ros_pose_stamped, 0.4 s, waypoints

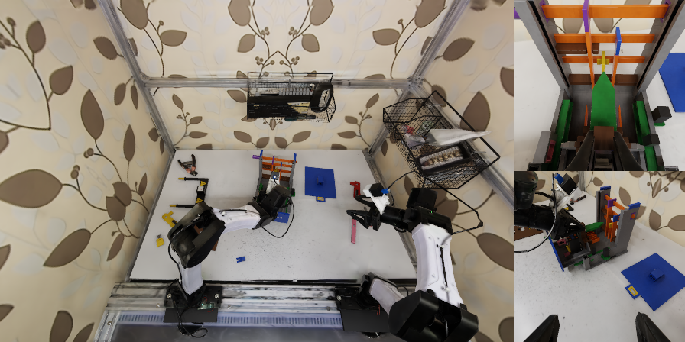R 246 -261 242, 57 70 -43, 77 -63 0, 64. L 386 8 126, 86 -14 -50, -16 -99 0, 16. Camera -127 70 889, 63 1 -78, 1 -100 -1
right_pose: {position: {x: 0.2463, y: -0.2609, z: 0.2418}, orientation: {x: -0.763, y: -0.362, z: -0.483, w: 0.229}}
right_gripper: {position: 0.0636}
left_pose: {position: {x: 0.3862, y: 0.0084, z: 0.1259}, orientation: {x: 0.863, y: -0.070, z: 0.499, w: 0.039}}
left_gripper: {position: 0.0159}

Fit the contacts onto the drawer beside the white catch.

right_pose: {position: {x: 0.2463, y: -0.2608, z: 0.2420}, orientation: {x: -0.762, y: -0.363, z: -0.484, w: 0.230}}
right_gripper: {position: 0.0646}
left_pose: {position: {x: 0.3861, y: 0.0085, z: 0.1246}, orientation: {x: 0.862, y: -0.070, z: 0.500, w: 0.039}}
left_gripper: {position: 0.0260}
